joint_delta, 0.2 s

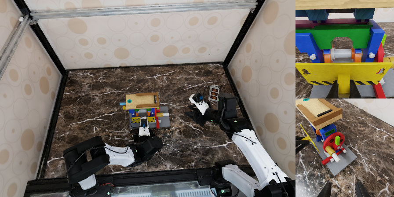R joints 6 56 42 -27 -35 -27, 273 -179 200, 55 64 -53, 76 -66 -1, 34. L joints -69 98 35 26 -63 -33, 263 41 102, 96 -2 -27, -2 -100 -1, 16. Camera -113 46 927, 54 -4 -84, -7 -100 0

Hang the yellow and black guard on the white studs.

R500500500500500500501 L501498499504497498484
